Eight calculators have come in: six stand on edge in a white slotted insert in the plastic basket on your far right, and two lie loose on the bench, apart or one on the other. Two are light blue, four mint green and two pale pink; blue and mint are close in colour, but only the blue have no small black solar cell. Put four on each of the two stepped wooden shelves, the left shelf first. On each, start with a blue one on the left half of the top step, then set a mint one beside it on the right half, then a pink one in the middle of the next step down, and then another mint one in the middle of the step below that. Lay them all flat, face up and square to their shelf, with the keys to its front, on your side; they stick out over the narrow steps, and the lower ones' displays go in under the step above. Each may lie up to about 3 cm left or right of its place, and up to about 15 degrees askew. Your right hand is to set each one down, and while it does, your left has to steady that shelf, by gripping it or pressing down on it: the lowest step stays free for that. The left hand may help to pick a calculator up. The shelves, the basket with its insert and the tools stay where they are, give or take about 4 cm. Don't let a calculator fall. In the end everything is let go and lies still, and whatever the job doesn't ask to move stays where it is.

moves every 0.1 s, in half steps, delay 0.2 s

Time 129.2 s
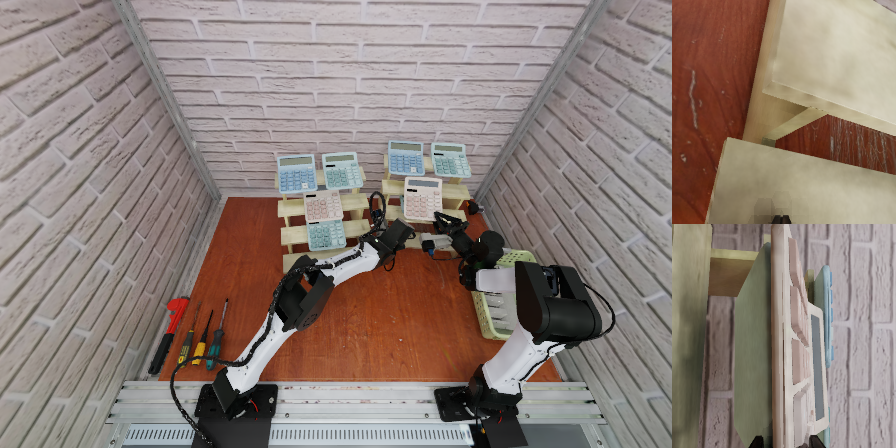C552 R588655383449500586497400498020 L553683377525561575588453508000

R479516480485488505490 L463612454469504530500
R479518480485488505490 L463612454469504530500
R479518480485488505490 L463612454469504530500
R479518480485488505490 L463612454469504530500
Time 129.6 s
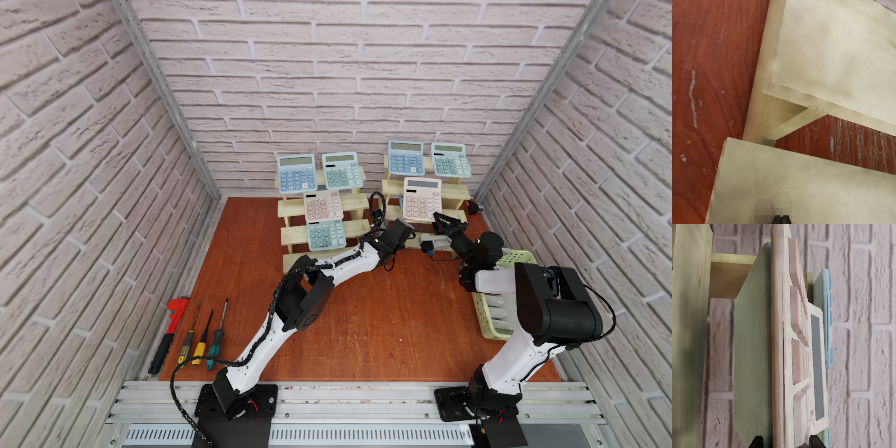C552 R588655383450500586497400498020 L553683377525561575588453508000

R482518484485488505490 L463612454469504530500
R486518489488490504490 L463612454469504530500
R488520493489494503490 L463612454469504530500
R493520496489496503490 L463612454469504530500
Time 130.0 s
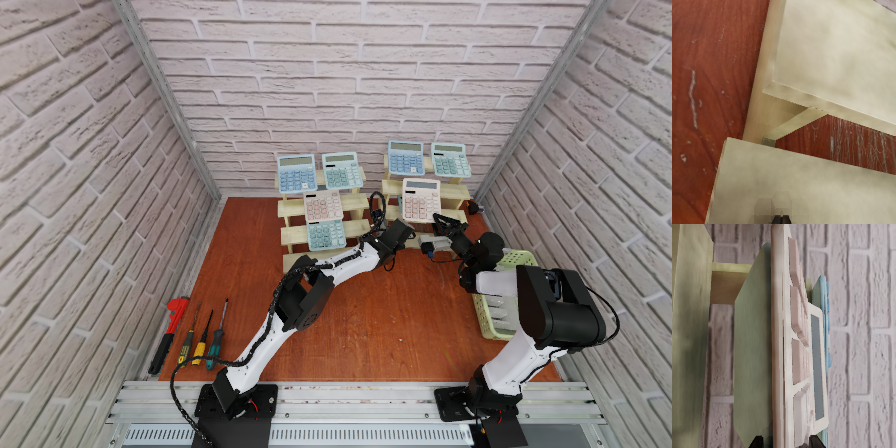C552 R587654381447501585498400500020 L553683377525561575588453508000

R497518498492498502490 L463612454469504530500
R502508501 L463612454469504530500
R503504502 L463612454469504530500
R503502502 L463612454469504530500
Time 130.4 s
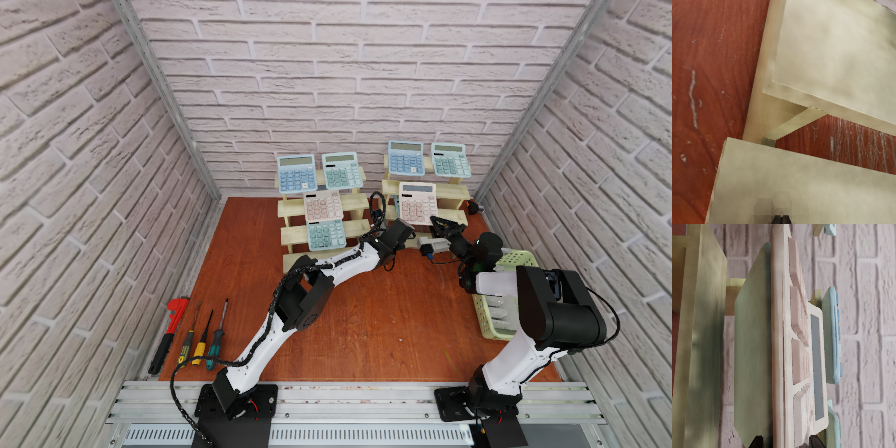C552 R585656380445504584499400504020 L553683377525561575588453508000

R503500502 L463612454469504530500
R503500502 L463612454469504530500
R503500502 L462612455469504530500
R503500502 L463612454469504530500
L463612454469504530500
L463612454469504530500
L463612454470504529500
R503500499 L463612454469504530500
L463612454469504530500
R501506498 L463612454469504530500
R500510496 L463612454469504530500
R501516494 L463612454469504530500
R501522494 L463612454469504530500
R500524496 L463612454469504530500
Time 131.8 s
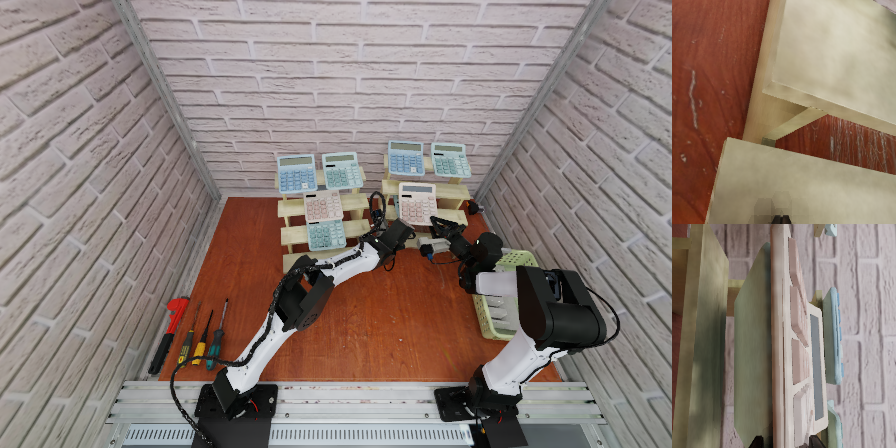C552 R585657380445504583499400504020 L553683377525561575588453508000

R499526497 L463612454469504530500
R500522500 L463612454469504530500
R500518500 L463612454469504530500
R500514500500500500508 L463612454469504530500
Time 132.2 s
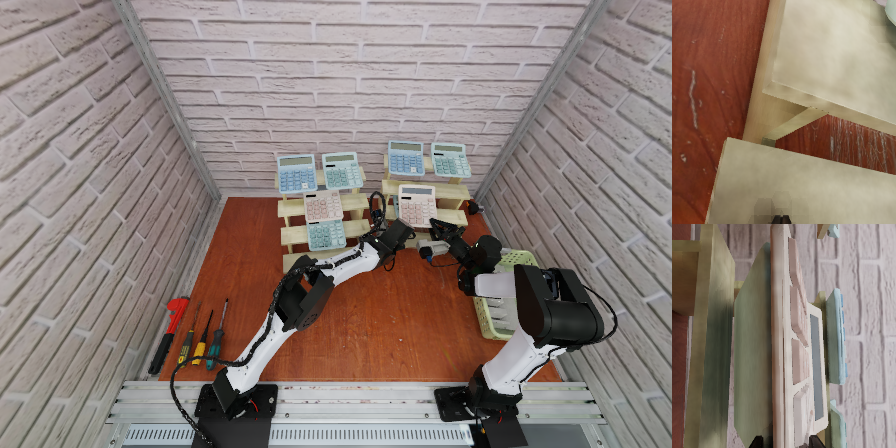C552 R585659379445504584499400504020 L553683377525561575588453508000

R500514500 L463612454469504530500
R500514500 L463612454469504530500
R500516500 L463612454469504530500
R500514500 L463612454469504530500
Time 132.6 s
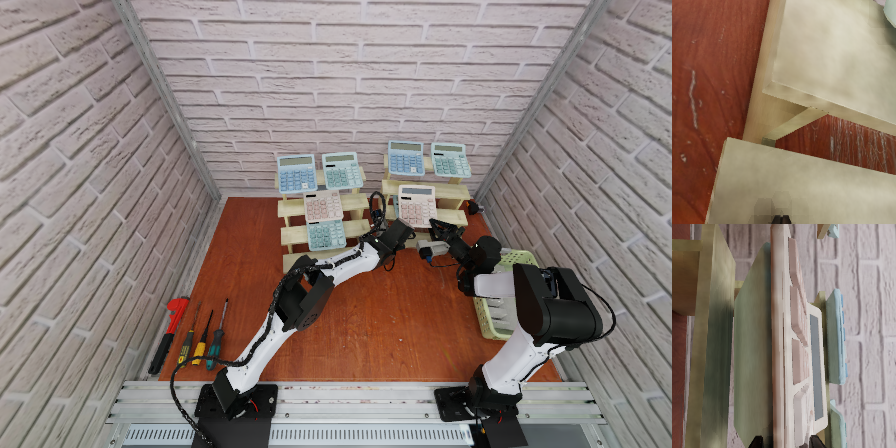C552 R585659380445503584499400503020 L553683377525561575588453508000

R501508498 L463612454469504530500
R501508498 L463612454469504530500
R499508497 L463612454469504530500
R499512497500500500500 L463612454469504530500
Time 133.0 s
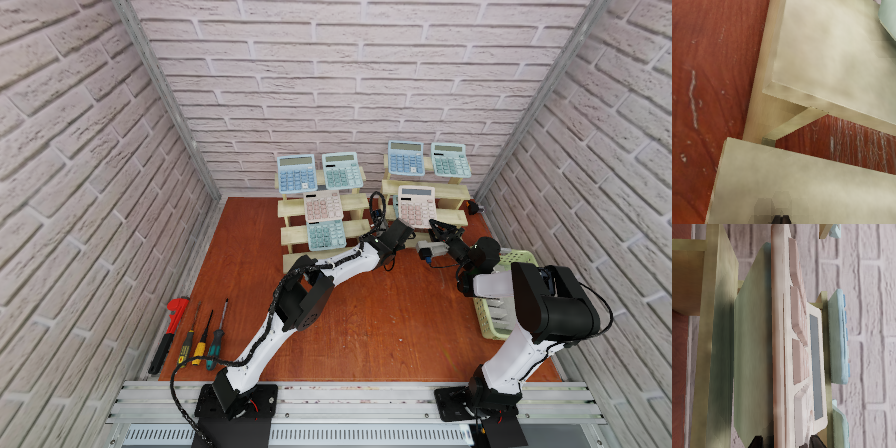C552 R585659379445503584499400502020 L553683377525561575588453508000

R500516496 L463612454469504530500
R500520496 L463612454469504530500
R499526494500500500500 L463612454469504530500
R499530494 L463612454469504530500
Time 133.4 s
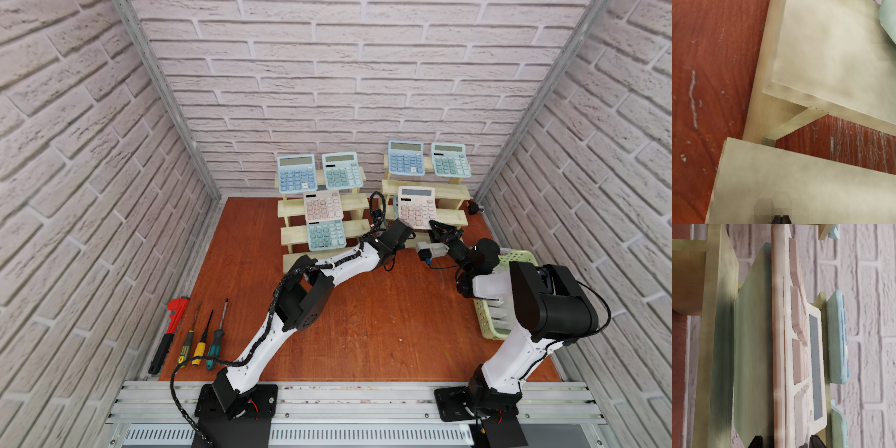C552 R585660379445501584498400500020 L553683377525561575588453508000

R500534493 L463612454469504530500
R499538494 L463612454469504530500
R499540494493500500500 L463612454469504530500
R499544494493500500500 L463612454469504530500
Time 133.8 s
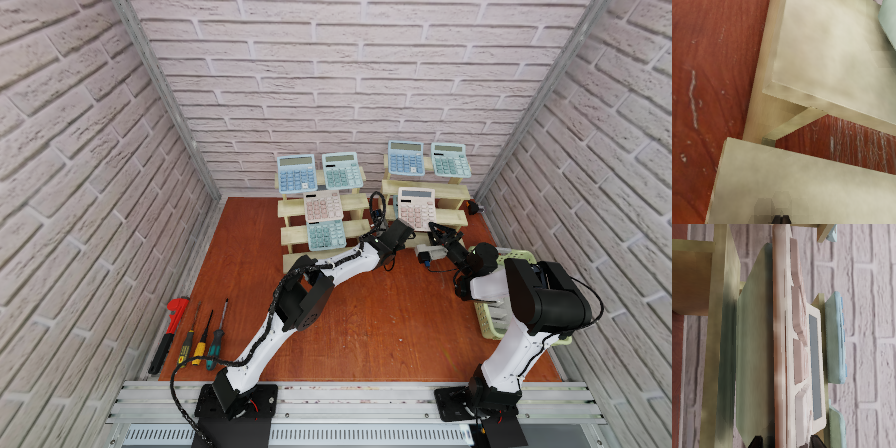C552 R585662378445498584498400497020 L553683377525561575588453508000

R499548494490500501500 L463612454469504530500
R499550497487500502500 L463612454469504530500
R499550497486500501500 L463612454469504530500
R499550497483500501500 L463612454469504530500
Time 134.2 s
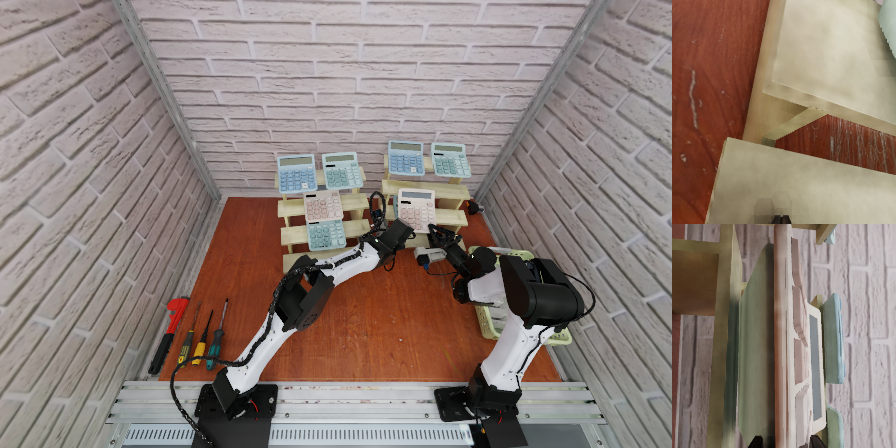C552 R585663378445495583498400493020 L553683377525561575588453508000

R499550497483500501500 L463612454469504530500
R498550499483500501500 L463612454469504530500
R500548500480500502500 L463612454469504530500
R500548500480500502500 L463612454469504530500
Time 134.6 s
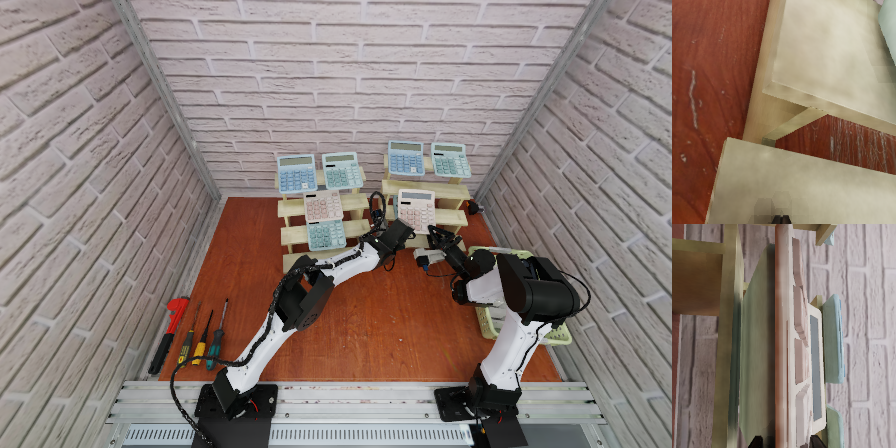C552 R585664378445494583498400491020 L553683377525561575588453508000

R500546500480500502500 L463612454469504530500
R500546500480500502500 L463612454469504530500
R500546500480500502500 L463612454469504530500
R500544500480500502500 L463612454469504530500
R500542500480500502500 L463612454469504530500
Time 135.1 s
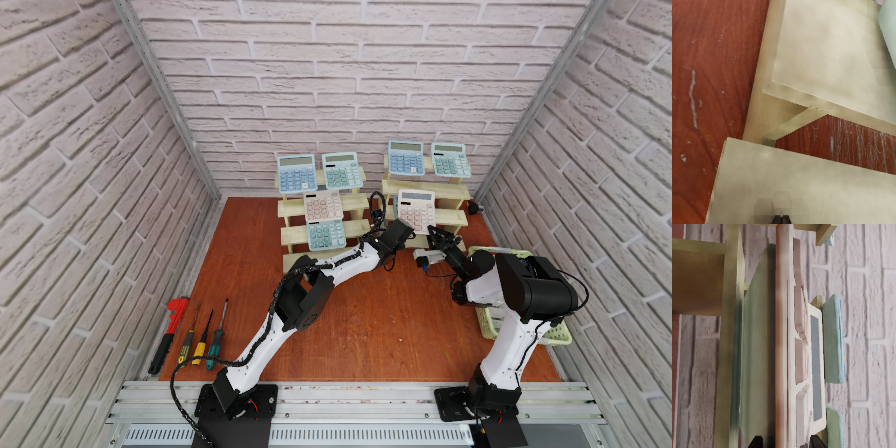C552 R585664378445494583498400491020 L553683377525561575588453508000

R500538500483500501500 L463612454469504530500
R500536500483500501500 L463612454469504530500
R499530502486500501500 L463612454469504530500
R501524503487500502500 L463612454469504530500
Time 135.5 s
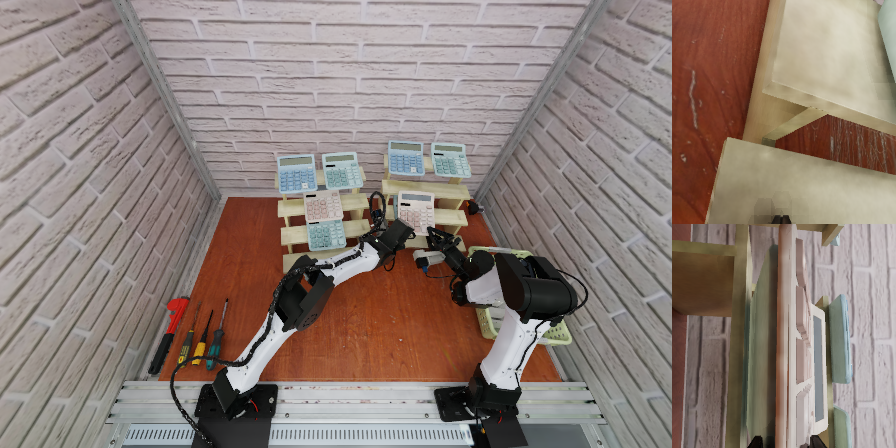C552 R585666377445496583498400494021 L553683377525561575588453508000

R502518501490500501500 L463612454469504530500
R502512501494500501500 L463612454469504530500
R500508500 L463612454469504530500
R500506500 L463612454469504530500
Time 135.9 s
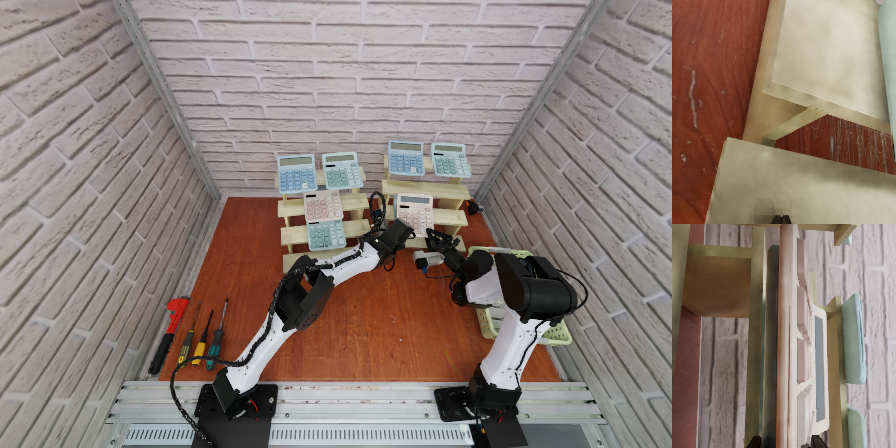C552 R585669377445499583498400498021 L553683377525561575588453508000

L463612454469504530500
L463612454469504530500
L463612454469504530500
L463612454469504530500
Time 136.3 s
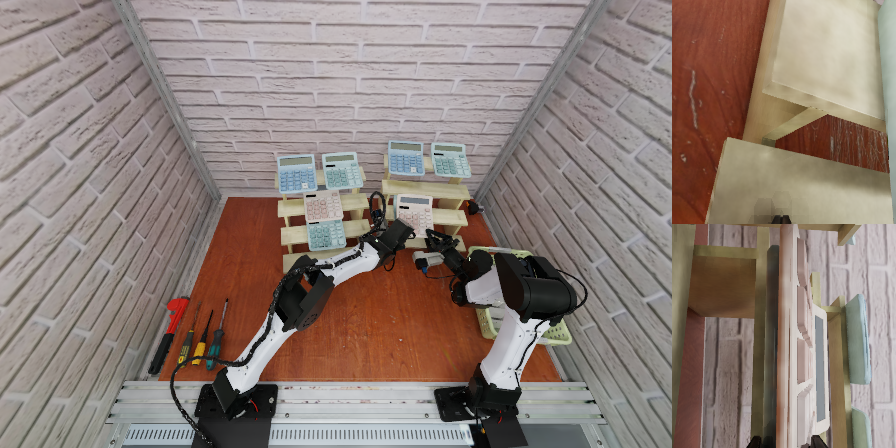C552 R585669377445500583498400499021 L553683377525561575588453508000

L463612454469504530500
L463612454469504530500
L462612455469504530500
R500498500500500500514 L463612454469504530500
L463612454469504530500
R500492500 L463612454469504530500
R500476500508502498493 L463612454469504530500
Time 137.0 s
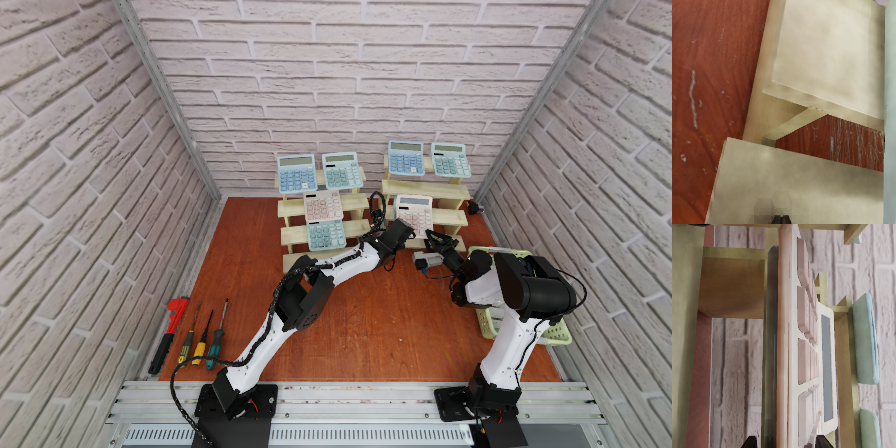C552 R585672377445503583499400503034 L553683377525561575588453508000

R500478500508502498495 L463612454469504530500
R500478500508500498500 L463612454469504530500
R502482501506502499500 L463612454469504530500
R502482501 L463612454469504530500
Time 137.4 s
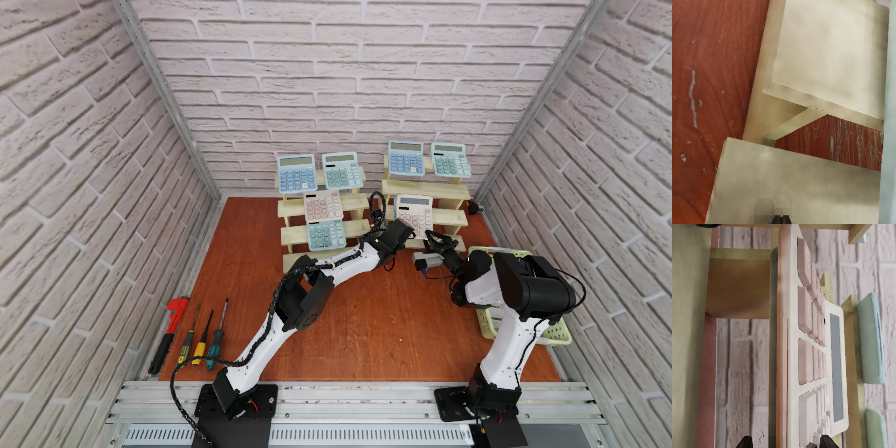C552 R585672377445503583499400502029 L553683377525561575588453508000

R500482500 L463612454469504530500
R502482501506502499500 L463612454469504530500
R503484502507502500500 L463612454469504530500
R502484501508500498500 L463612454469504530500
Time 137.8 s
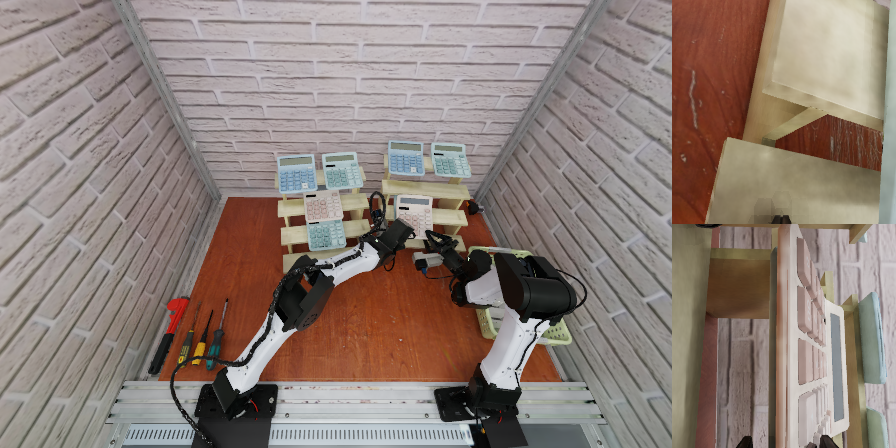C552 R585672377445503583499400503029 L553683377525561575588453508000

R502484501508500498500 L463612454470504529500
R501484503508500498500 L463612454469504530500
R499484502507500500500 L463612454469504530500
R499486502506500499500 L463612454469506530500
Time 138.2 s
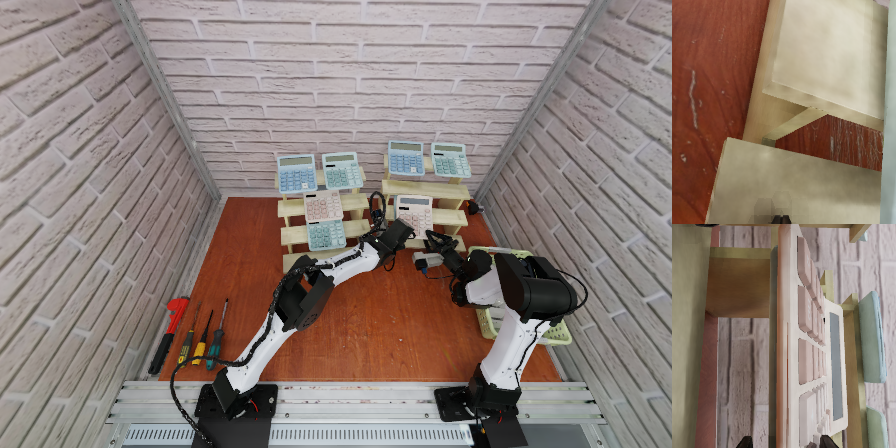C552 R585671377445503584499400503029 L553683377525561575588453508000

R499490502 L463612454469504530500
R500492500 L463612454469504530500
L463612454469504530500
L463612454469504530500
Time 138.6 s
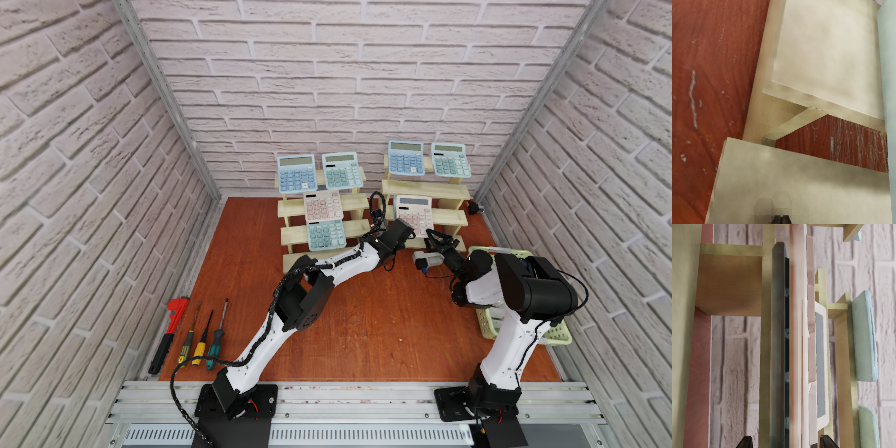C552 R585670377446502584499400501029 L553683377525561575588453508000

L463612454469506530500
L463612454469506530500
L463612454469504530500
L463612454469504530500
L463612454469504530500
L463612454469504530500
R498498499 L463612454469504530500
R499496494 L463612454469506530500
R500496493 L463612454469504530500
R500500488 L463612454469504530500
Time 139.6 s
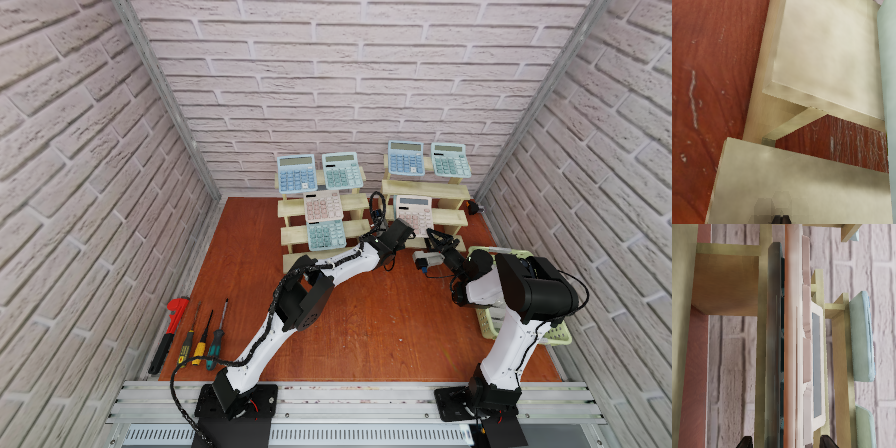C552 R585669377446501584498400500029 L553683377525561575588453508000

R498504485 L463612454469504530500
R498504485 L463612454469504530500
R498504485 L463612454469504530500
R499500490 L463612454469504530500
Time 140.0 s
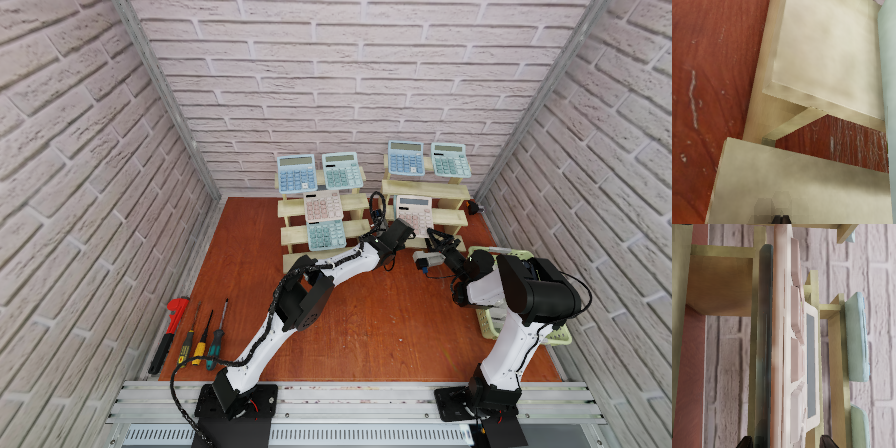C552 R585668376446501584498400500029 L553683377525561575588453508000

R498496492 L463612454469504530500
R500492493502500501500 L463612454469504530500
R500488493 L463612454469504530500
R501486494503500499500 L463612454469504530500
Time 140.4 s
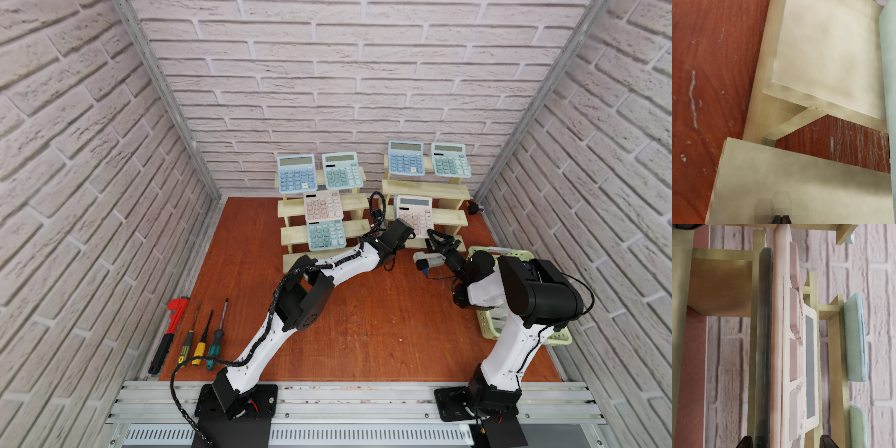C552 R585668376446501584498400500029 L553683377525561575588453508000

R499486494 L463612454469504530500
R499490494 L462612455469504530500
R499496494 L463612454469504530500
R500500496 L463612454469504530500
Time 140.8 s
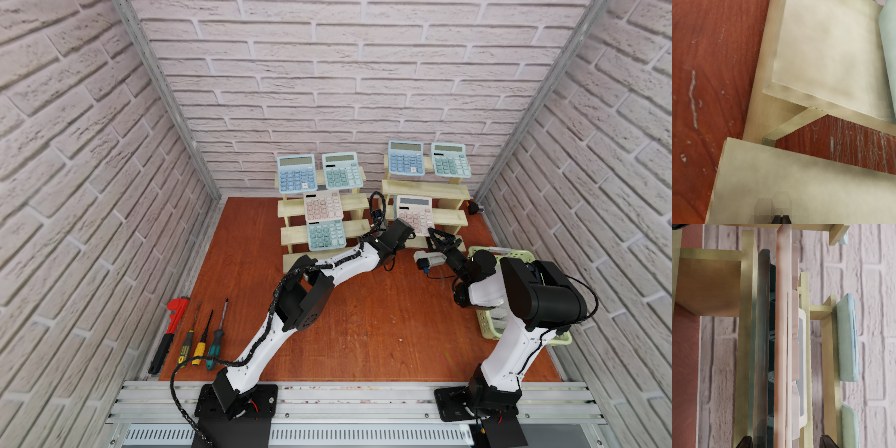C552 R585666375446500584498400499029 L553683377525561575588453508000

R500502496 L463612454469504530500
R498504496500500500470 L463612454469504530500
R498504496500500500470 L462612455469504530500
R499502497502500501489 L463612454469504530500
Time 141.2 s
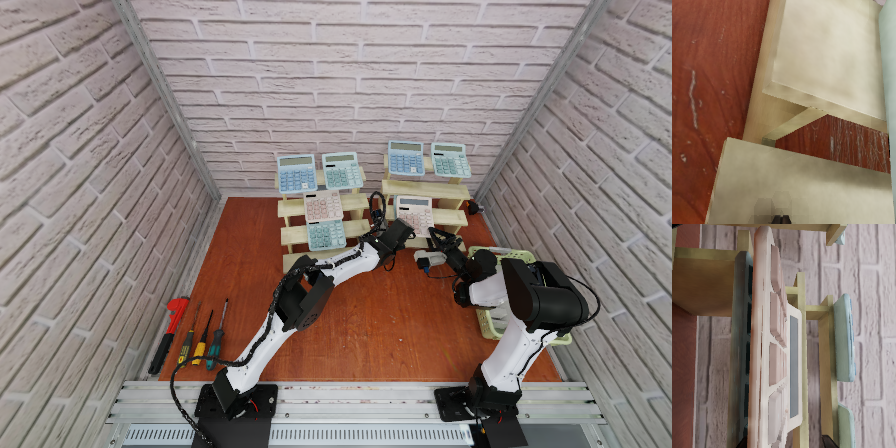C552 R585665375446500584498400499012 L553683377525561575588453508000

R501502498500500500490 L463612454469504530500
R501502498500500500490 L463612454469504530500
R500502500500500500490 L463612454469504530500
L463612454469504530500
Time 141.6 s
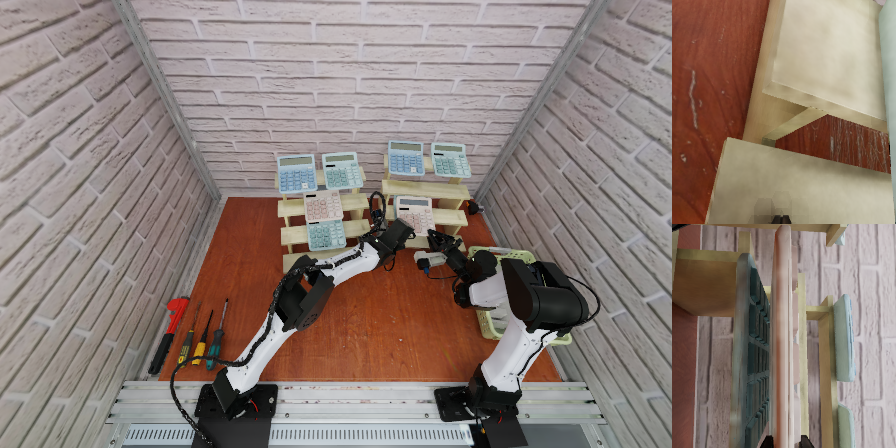C552 R585665375446500584498400498011 L553683377525561575588453508000

L463612454469504530500
L463612454469504530500
L463612454469506530500
L463612454469504530500
L463612454469504530500
L463612454469504530500
L463612454469504530500
R501500498 L463612454469506530500
R502500497 L463612454469504530500
R505498491500498500490 L463612454469504530500
R510496487 L463612454469504530500
R518494485497496501490 L463612454469504530500
R526490485494498501490 L463612454469504530500
R530480486490498501490 L463612454469504530500
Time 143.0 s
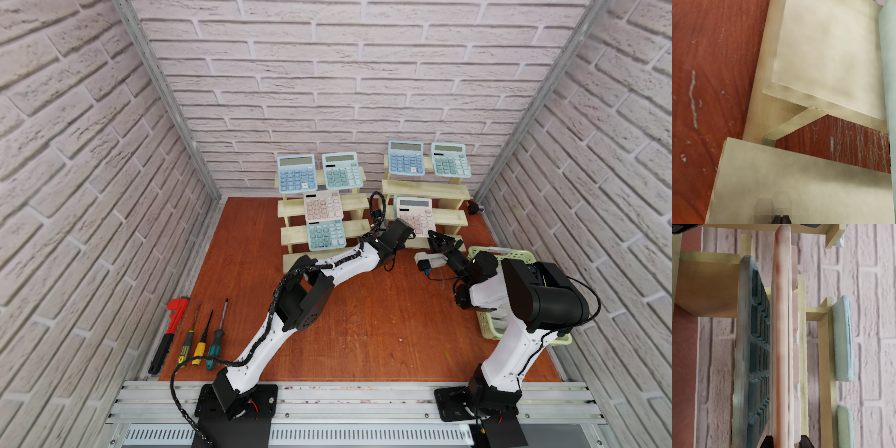C552 R586665373445500584498400498011 L553683377525561575588453508000

R529472487486498503490 L463612454469504530500
R525462490482498503490 L463612454469504530500
R521458489479498504490 L463612454469504530500
R514458492475498503490 L463612454469504530500
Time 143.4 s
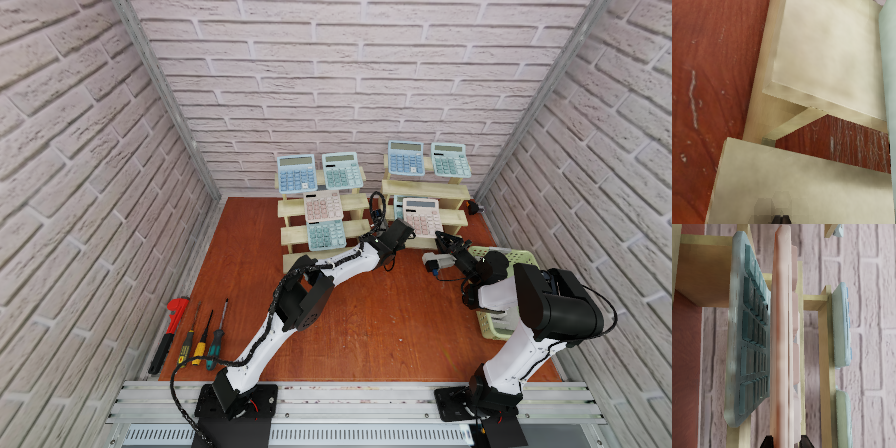C552 R591662372446503584498400502011 L553683377525561575588453508000

R512456496470500503490 L463612454469504530500
R510452499473500502490 L463612454469504530500
R508450498474500500490 L463612454469506530500
R507456500478500501490 L463612454469504530500
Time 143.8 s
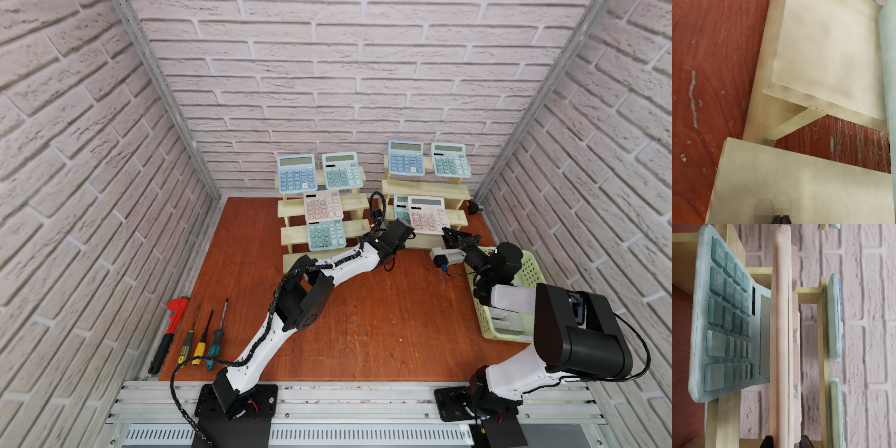C552 R593654370446511584499401513011 L553683377525561575588453508000

R507462500483500501490 L463612454469504530500
R506470499488500500490 L463612454469504530500
R506470499493498500490 L463612454469504530500
R503470499 L463612454469504530500
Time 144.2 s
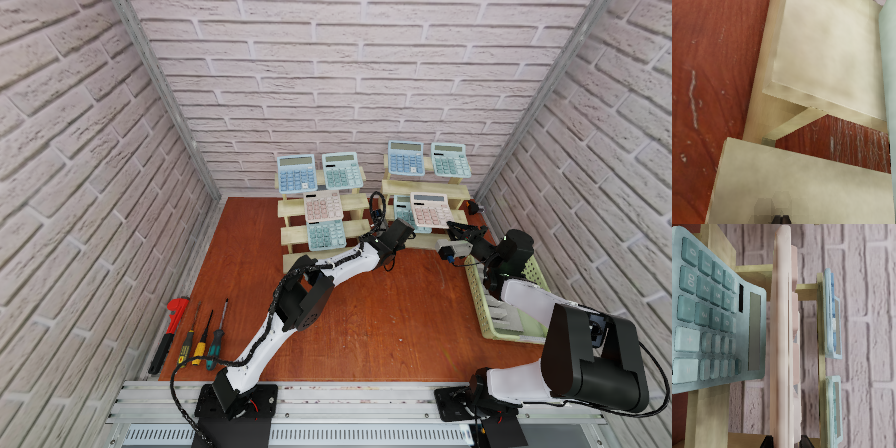C552 R594650370447518583500402521011 L553683377525561575588453508000

R502464501 L462612455469504530500
R500462500506498499490 L463612454469504530500
R500460500508498498490 L463612454469506530500
R499458502510498499490 L462612455469504530500
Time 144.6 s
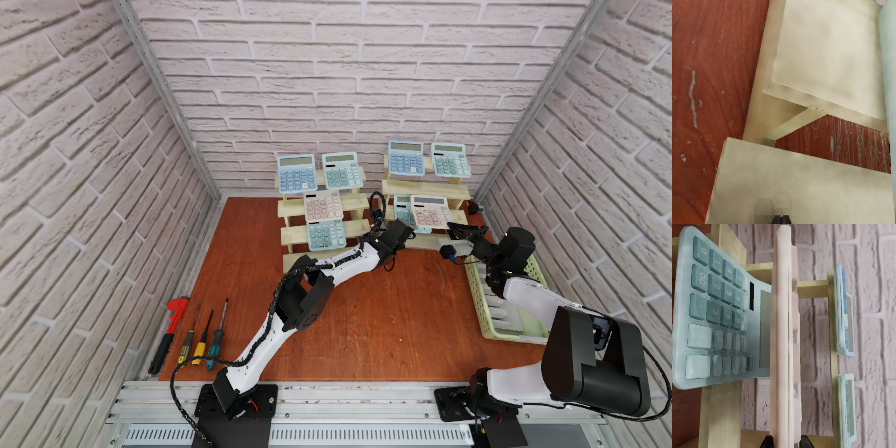C552 R595651370447522582500403526011 L553683377525561575588453508000

R499458502510498499490 L463612454469504530500
R499462502508498498490 L463612454469504530500
R500476500506498499490 L463612454469504530500
R500492500 L463612454469504530500
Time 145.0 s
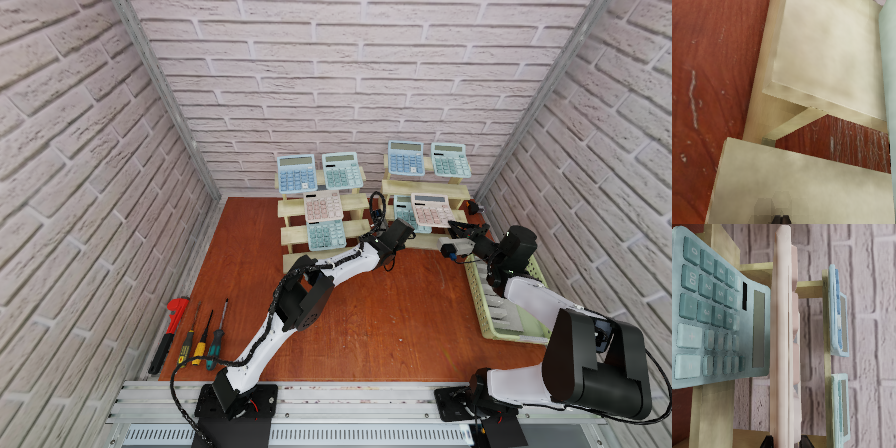C552 R595647370447519582499403522011 L553683377525561575588453508000

R501506498 L463612454469504530500
R500508500 L463612454469504530500
R500506500 L463612454469504530500
R500506500 L463612454469504530500
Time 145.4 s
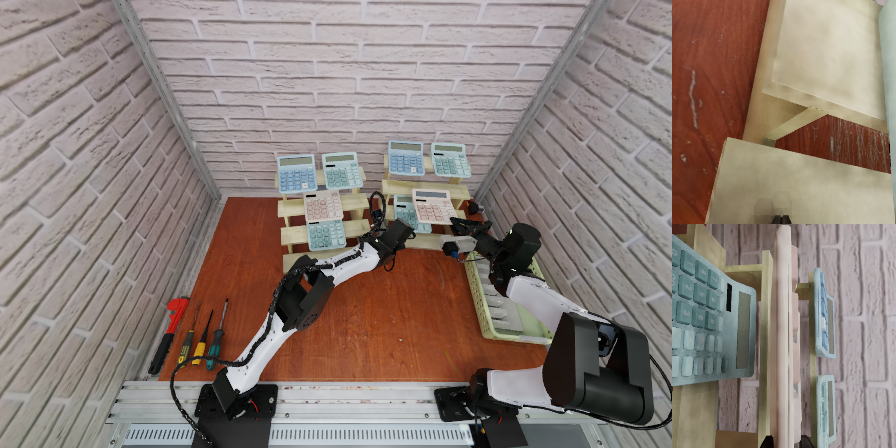C552 R595645370446518582499402521011 L553683377525561575588453508000

R500504500 L463612454469504530500
R500504500 L463612454469504530500
R500504500 L462612455469504530500
R500504500 L463612454469504530500
R500504500 L463612454469504530500
R500504500 L463612454469504530500
R500504500 L463612454469504530500
R500504500 L462612455469504530500
R500504500 L463612454469504530500
R500504500 L463612454469504530500
R500504500 L463612454469504530500
R500504500 L463612454469504530500
R500504500 L463612454469504530500
R500504500 L463612454469506530500
R502504508 L463612454469504530500
R503506518503502499490 L463612454469504530500
R505508541504502500490 L463612454469504530500
R505502560510502499490 L463612454469506530500
R510492579514502499490 L463612454469504530500
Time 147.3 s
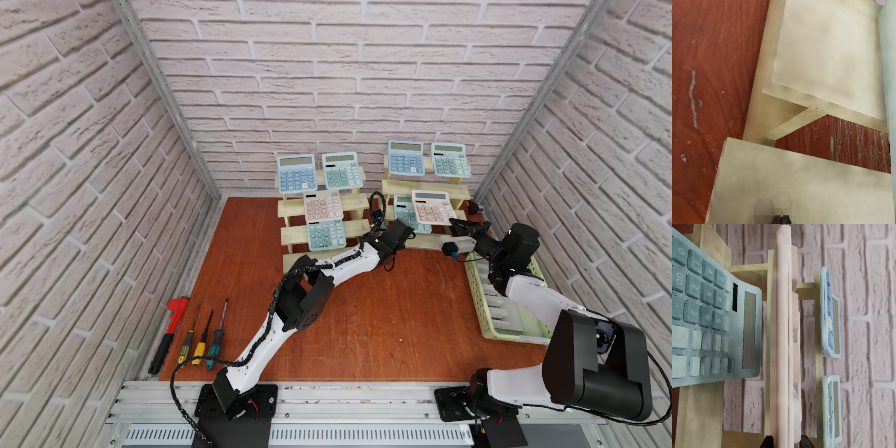C552 R595649371446520582499403523011 L553683377525561575588453508000

R506480589520502498490 L463612454469504530500
R503480586520502498490 L463612454469506530500
R502490581519502500490 L463612454469504530500
R498492572519502500490 L463612454469504530500
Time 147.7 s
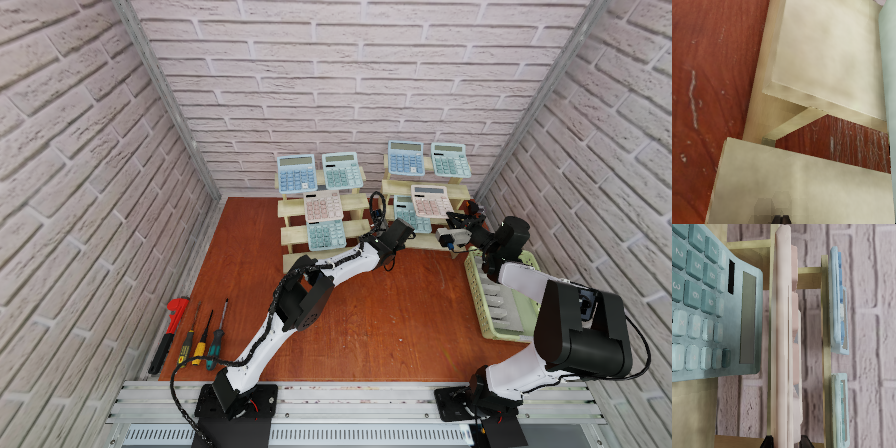C552 R597651384446517583499402519011 L553683377525561575588453508000

R500500568516502501490 L463612454469506530500
R499498563516502501490 L463612454469504530500
R499496558516502501490 L463612454469504530500
R497494550518502502490 L463612454469504530500
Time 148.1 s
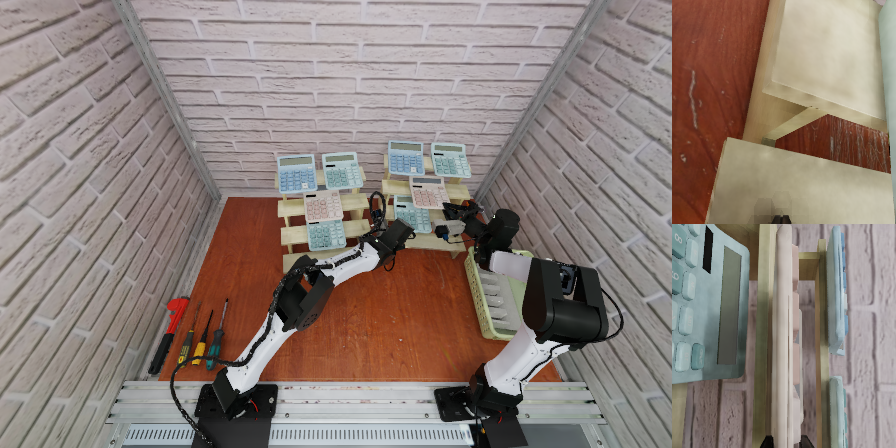C552 R597652394446511583497401511011 L553683377525561575588453508000

R495494542519502500490 L463612454469506530500
R495498527519502500490 L463612454469504530500
R495500520518502502490 L462612455469504530500
R494504513515502502490 L463612454469504530500
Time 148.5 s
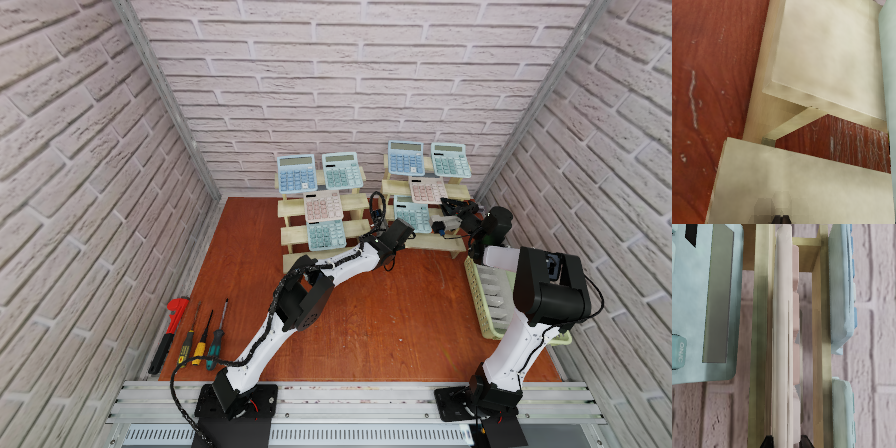C552 R598654400445505584497400504011 L553683377525561575588453508000

R494506510511502502490 L463612454469504530500
R495504509505502503490 L463612454469504530500
R494502506 L463612454469504530500
R494502506 L463612454469504530500
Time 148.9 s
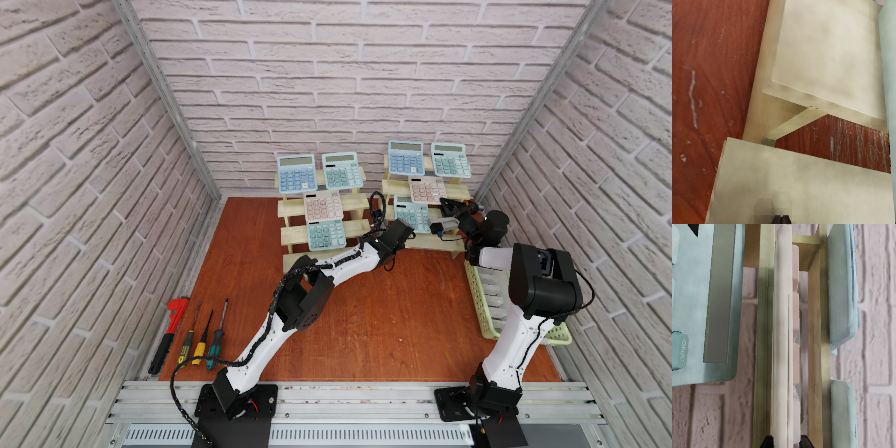C552 R598655401445500584496400498011 L553683377525561575588453508000

R494502506 L463612454469504530500
R494502506 L463612454469504530500
R494502506 L463612454469504530500
R494502506 L463612454469504530500
R497500505 L463612454469504530500
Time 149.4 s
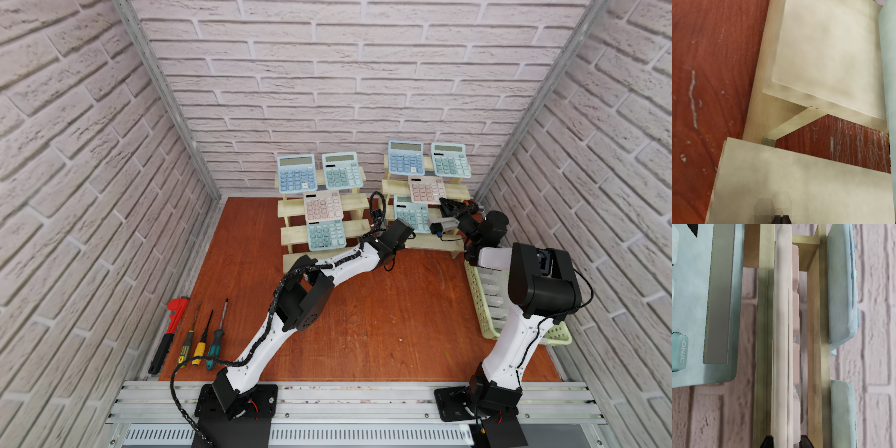C552 R597655401445500584497400498011 L553683377525561575588453508000

L463612454469504530500
L463612454469504530500
L463612454469504530500
L463612454469506530500
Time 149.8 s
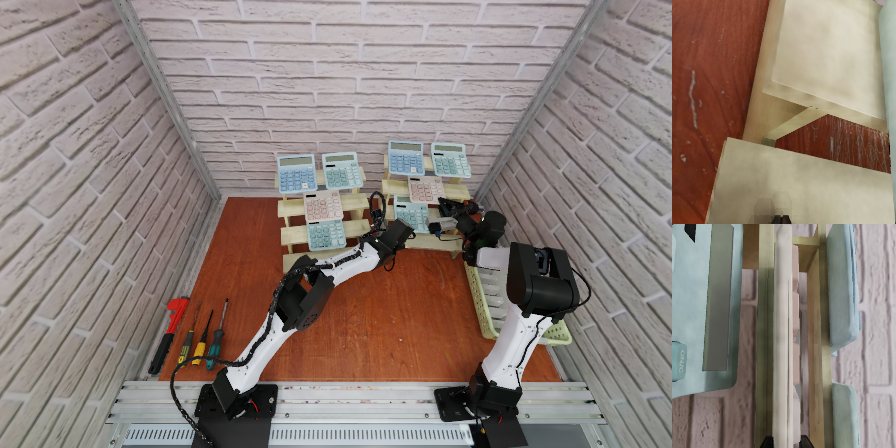C552 R597655402446499584498400498011 L553683377525561575588453508000

R502500501500502500536 L463612454469506530500
R502500501500502500536 L463612454469504530500
R502500501500500500526 L463612454469504530500
R500506500 L463612454469504530500
R498508499 L463612454469506530500
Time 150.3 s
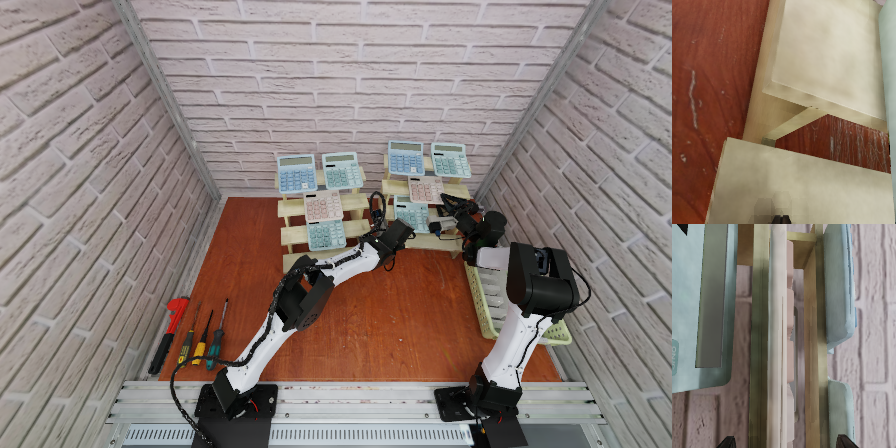C552 R597654402447498585498400496045 L553683377525561575588453508000

R498510499 L463612454469504530500
R500508493493498500500 L463612454469504530500
R500508488490498501500 L463612454469504530500
R503502469486496501500 L463612454469504530500
R505492449482496498500 L463612454469504530500
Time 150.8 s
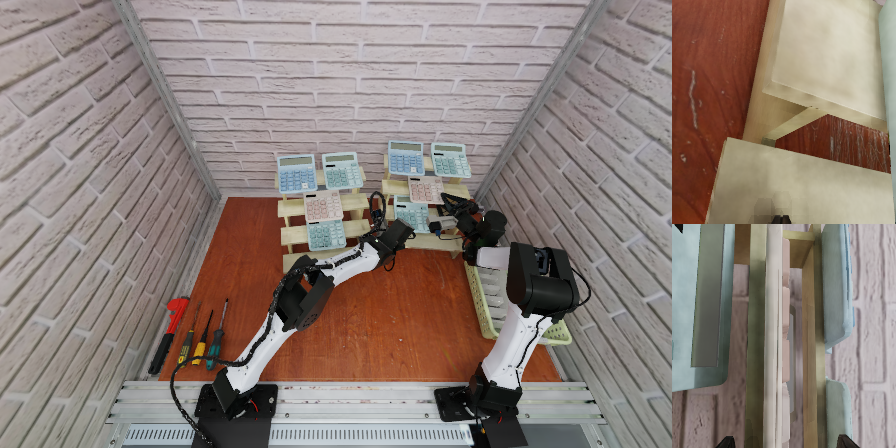C552 R597655402447499585498400497045 L553683377525561575588453508000

R511480417488496497500 L463612454469504530500
R515466399495494492500 L463612454469504530500
R514490393504496490500 L463612454469504530500
R507518396507498488500 L463612454469504530500
